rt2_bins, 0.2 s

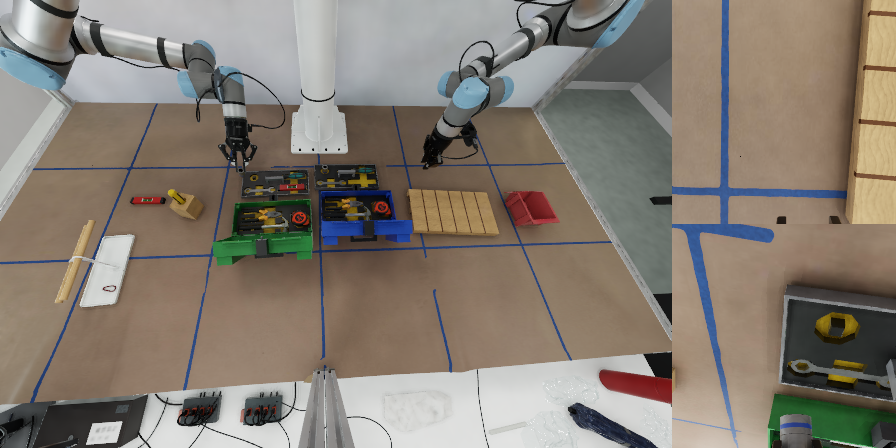R 294 -296 108, 73 -3 -68, -9 99 -14, 23. L 291 419 124, 0 0 -100, 100 0 0, 31. Camera 856 -3 807, -42 7 -91, 6 100 5

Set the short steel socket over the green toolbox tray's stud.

0 122 130 110 136 119 124 255 128 128 128 128 128 128 165
